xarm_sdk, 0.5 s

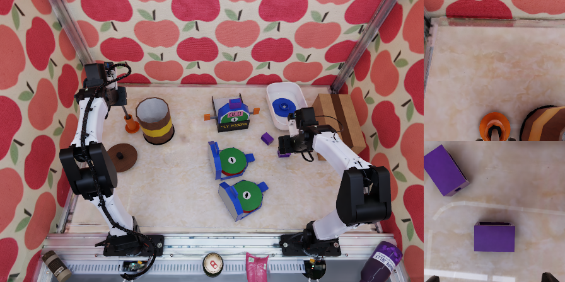R 349 -268 96, 34 3 -94, 10 -100 0, 75. L 506 393 214, 67 3 -74, 4 -100 0, 20. Camera -141 50 963, 51 -1 -86, 0 -100 1
right.set_servo_cartesian([349.4, -267.9, 96.4, -180.0, -20.2, 5.5])
right.set_gripper_position(673)
left.set_servo_cartesian([506.4, 393.5, 213.9, -180.0, -42.2, 2.1])
left.set_gripper_position(179)

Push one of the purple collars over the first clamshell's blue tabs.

right.set_servo_cartesian([377.2, -269.0, 40.8, -180.1, -11.0, 4.4])
right.set_gripper_position(676)
left.set_servo_cartesian([505.7, 393.7, 177.4, -179.9, -41.9, 2.1])
left.set_gripper_position(0)
